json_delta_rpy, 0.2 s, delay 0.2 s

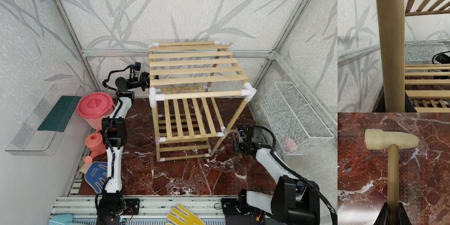R 297 -340 76, 53 -2 -85, 4 -100 6, 15. L 560 125 356, 14 -98 17, -99 -15 -2, 16. Camera -120 64 893, 63 -1 -78, 0 -100 1

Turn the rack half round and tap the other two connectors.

{"right": {"position": {"x": -0.2, "y": 0.6, "z": -2.0}, "rotation": {"roll": 0.0, "pitch": 0.1, "yaw": 0.2}, "grip": 0.00}, "left": {"grip": 0.00}}
